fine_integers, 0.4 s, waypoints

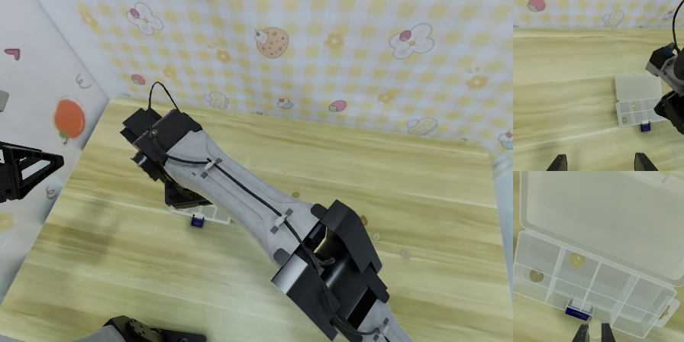R 281 176 66, 4 7 -100, 26 -96 -6, 10. L 260 371 253, 62 -33 -72, -25 -94 22, 49. Camera 101 11 615, 41 10 -91, 11 -99 -6
28059,17607,6616,-30485,-4004,-684,1043,25988,37135,25253,26520,-2271,9948,4916

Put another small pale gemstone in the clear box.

27730,20327,5740,-30546,-3761,-732,0,26001,37132,25260,26520,-2282,9956,4840
